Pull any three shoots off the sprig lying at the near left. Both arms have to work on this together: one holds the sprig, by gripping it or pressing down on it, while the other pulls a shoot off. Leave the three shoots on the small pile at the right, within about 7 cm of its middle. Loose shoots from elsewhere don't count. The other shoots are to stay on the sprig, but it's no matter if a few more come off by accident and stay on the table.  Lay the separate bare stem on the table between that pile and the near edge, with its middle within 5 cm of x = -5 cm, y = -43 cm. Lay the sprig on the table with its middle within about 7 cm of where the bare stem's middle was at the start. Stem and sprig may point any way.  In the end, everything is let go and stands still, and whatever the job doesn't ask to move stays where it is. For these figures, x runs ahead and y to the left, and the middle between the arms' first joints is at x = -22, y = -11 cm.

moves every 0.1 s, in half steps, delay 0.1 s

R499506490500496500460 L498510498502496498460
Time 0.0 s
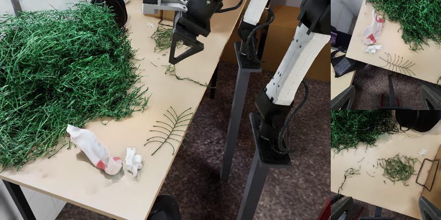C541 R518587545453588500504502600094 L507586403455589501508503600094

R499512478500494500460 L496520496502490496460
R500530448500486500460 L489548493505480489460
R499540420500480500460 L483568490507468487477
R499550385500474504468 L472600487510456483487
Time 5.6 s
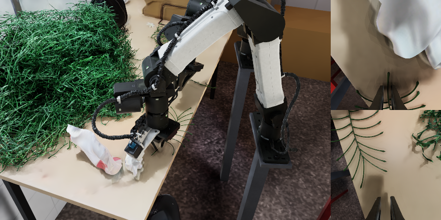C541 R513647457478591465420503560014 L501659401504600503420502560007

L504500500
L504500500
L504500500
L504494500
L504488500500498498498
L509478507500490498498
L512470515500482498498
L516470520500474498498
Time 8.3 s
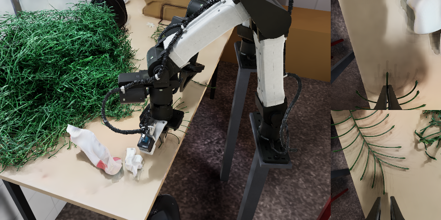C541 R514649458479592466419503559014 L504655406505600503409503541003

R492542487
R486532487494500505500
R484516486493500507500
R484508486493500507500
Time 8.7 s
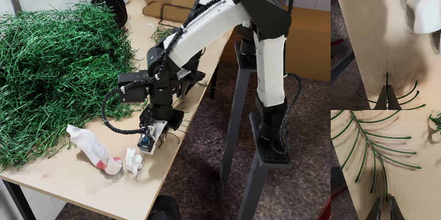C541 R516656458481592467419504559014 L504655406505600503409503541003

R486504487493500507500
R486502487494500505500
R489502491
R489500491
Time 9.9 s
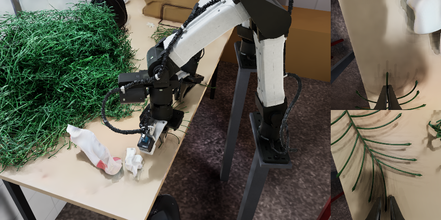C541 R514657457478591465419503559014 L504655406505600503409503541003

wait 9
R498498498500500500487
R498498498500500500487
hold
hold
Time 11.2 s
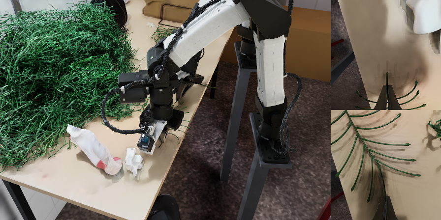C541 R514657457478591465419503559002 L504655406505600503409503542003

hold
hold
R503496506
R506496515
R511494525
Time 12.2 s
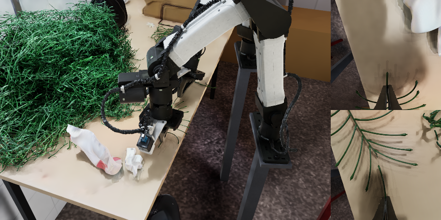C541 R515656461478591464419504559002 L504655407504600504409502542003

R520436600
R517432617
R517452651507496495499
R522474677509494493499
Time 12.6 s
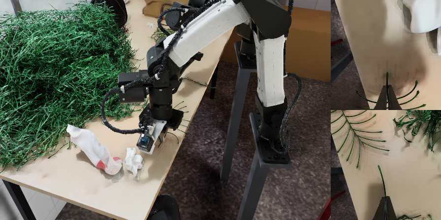C541 R512643474473589462421503561002 L504655407504600504409502542003

R526500692509492491499
R530512690507488489499
R533516679505482489499
R533514669503480492499
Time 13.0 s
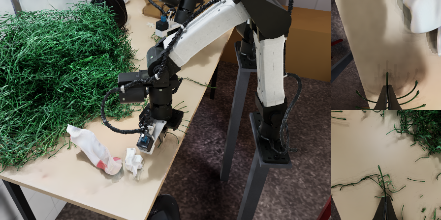C541 R509639506471590466426501567002 L504655407504600504409502542003

R533510663501478492499
R524506658499478494499
R512504654498478496499
R511504650496478496499
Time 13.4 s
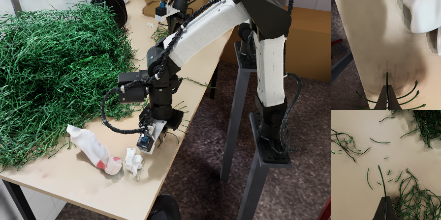C541 R509640535472591469427501568002 L504655407504600504409502542003

R515512629493478495499
R516518609493480495499
R520532568491482495499
R523544542491484495499
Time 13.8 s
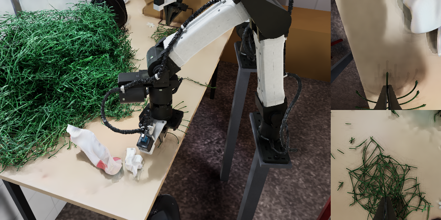C541 R506641566472591470426499567002 L504655407504600504409502542003

R523548507491486493499
R519548492491490495499
R513536486494492497499
R514530484494496499499
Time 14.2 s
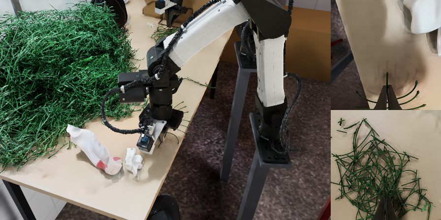C541 R506647571475591468423501563002 L504655406504600504409502542003

R518528480491496495499
R522526477489498493499
R524522477489498493499
R524520477489498493499
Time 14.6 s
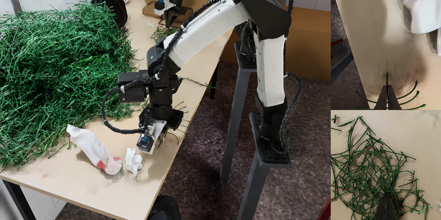C541 R505648572474591469422499563002 L504655406504600504409502542003

R524520477489498493499
R524520477489498493499
R522518479491498493499
R517512486493498495499
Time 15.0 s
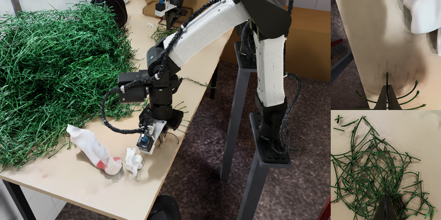C541 R507650570475591467422501562002 L504655406504600504409502542003

R511504493
R507502495
R506500495
R506500495
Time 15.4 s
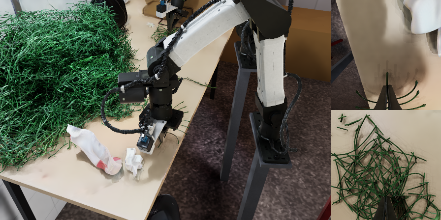C541 R508651569476591466421502562002 L504655406504600504409502542003

R506500495
R504500498
R504500498
hold
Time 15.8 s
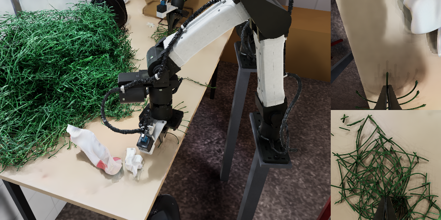C541 R508651569477591465421504562002 L504655406504600504409502542003

hold
hold
R500500500500500500514
R500500500500500500512
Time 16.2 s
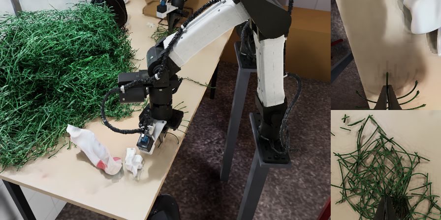C541 R508651569477591464421504562003 L504655406504600504409502542003

R500500500500500500509
hold
hold
hold
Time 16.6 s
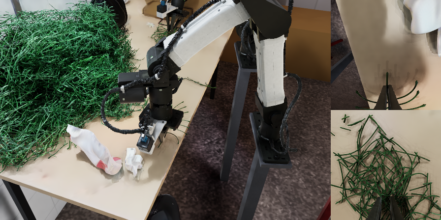C541 R508651569477591464421504562013 L504655406504600504409502542003

R498488500
R498478500
R500456484
R497434470
R494428428505504506500
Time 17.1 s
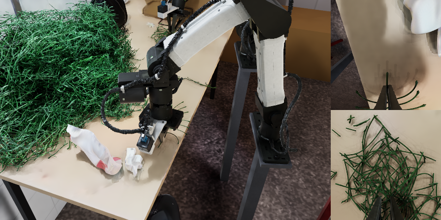C541 R510651567480590462421508561013 L504655406504600504409502542003

R493426390507506509500
R499448349505510507500
R500472339505514506500
R492488344505520507500
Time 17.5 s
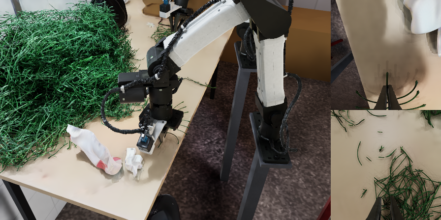C541 R512643551481590462419507558013 L504655406504600504409502542003

R483492351507526509500
R475490356508530513500
R469486355508534515500
R465486353506536517500
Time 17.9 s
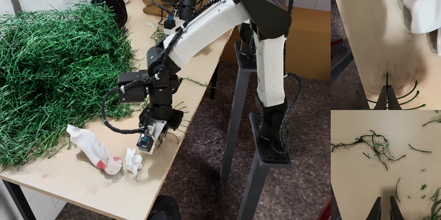C541 R517645517486592462419511557013 L504655406504600504409502542003

R461484349504538520500
R460482348502540520500
R458486342500540520500
R449484339496538521500
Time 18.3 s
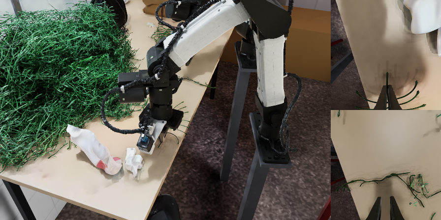C541 R522647491487594467421510560013 L504655406504600504409502542003

R441472332493538527500
R438468344489536527500
R443472356489532527500
R446484381489530523500
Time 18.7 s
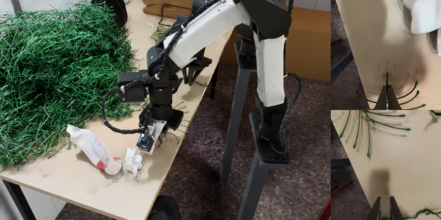C541 R522650467485595472425507566013 L504655406504600504409502542003

R450492397489526523500
R451500423487522524500
R453504441485518524500
R452500453485514524500
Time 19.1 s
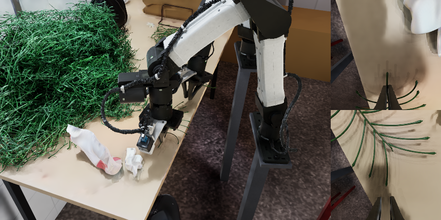C541 R522655456482595474429506570013 L504655406504600504409502542003

R455498461486512522500
R462496468488510519500
R467496474490508519500
R469490475490508519500
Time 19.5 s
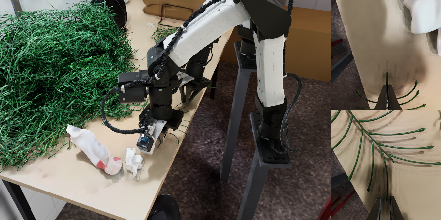C541 R520658454480594473431506572013 L504655406504600504409502542003

R469488477490508519500
R471486477492508517500
R471486477492508517500
R471486477492508517500
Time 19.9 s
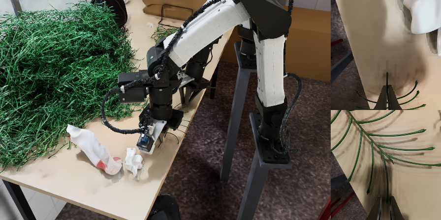C541 R520659453479594472431506572013 L504655406504600504409502542003

R471484477492508517500
R476486481492506515500
R480488484493506511500
R485490490495504507500
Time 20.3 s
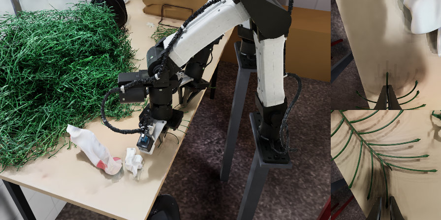C541 R518658452474592471432504573013 L504655406504600504409502542003

R493494495
R498496496
hold
hold
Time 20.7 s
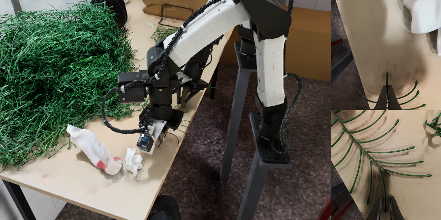C541 R516657451471591470433503574013 L504655406504600504409502542003

hold
R500498498500498500487
R500498498500498500487
hold
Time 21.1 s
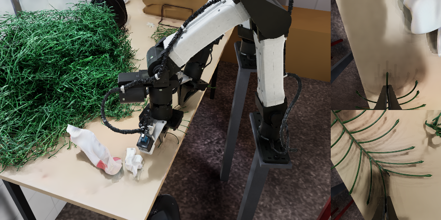C541 R516657451471591470433503574002 L504655406504600504409502542003

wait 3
R507498505
R512496513
R517496522
R524494532
R529488541
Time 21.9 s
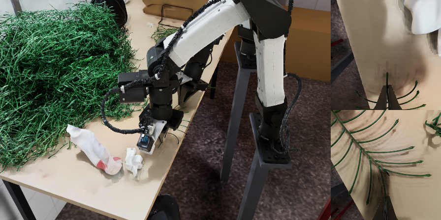C541 R517657451470590469433503574002 L504655406504600503409503542003

R531484545
R526462551
R523444564
R516424585
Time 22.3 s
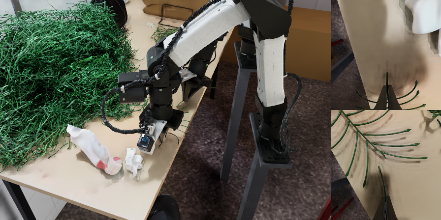C541 R520657455471591470433503574002 L504655406504600503409503542003

R506418602
R500434637
R504456663505496493499
R511482682507492491499
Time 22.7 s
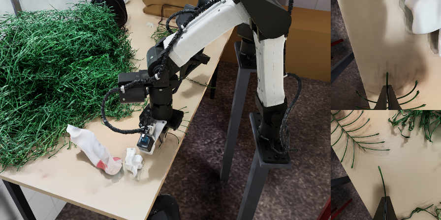C541 R517643471466589469436503577002 L504655406504600503409503542003

R513494682507488491499
R514500674503484492499
R515502665501480492499
R516504659499478494499
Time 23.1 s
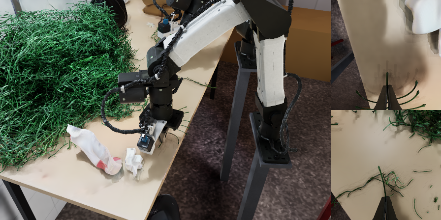C541 R513640503466590474441501581002 L504655406504600503409503542003

R517502653497474494499
R515498647496474496499
R506494642494472497499
R496490637494474501499
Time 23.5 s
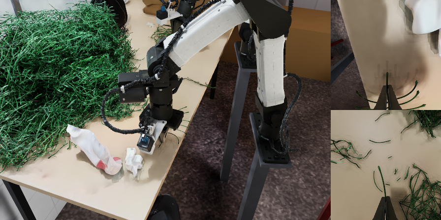C541 R512641533469592476442502581002 L504655406504600503409503542003

R493490636492474503499
R499500615492476503499
R501508597490478501499
R507522558490480501499
